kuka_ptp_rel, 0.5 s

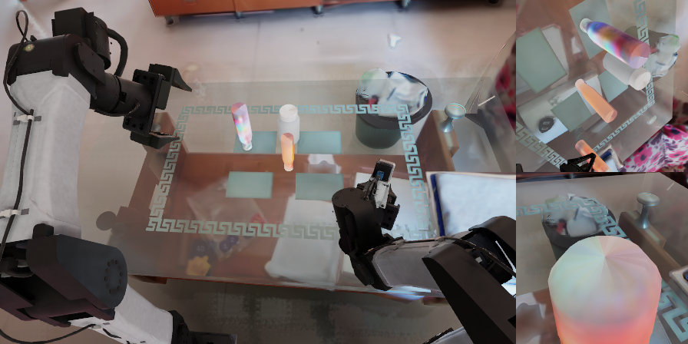R joints 30 95 23 41 52 20, 350 -179 74, 85 -41 -32, -41 -91 8, 32. L joints 11 98 109 -77 29 -61, 385 224 285, 45 -40 -79, 77 -28 58, 91. Camera -2 -1 700, 52 13 -84, 8 -99 -11

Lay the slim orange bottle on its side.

R: PTP_REL {A1 -1.30, A2 -3.65, A3 24.42, A4 -52.13, A5 -9.52, A6 24.32}
R: GRIP(22.1)
L: GRIP(91.3)
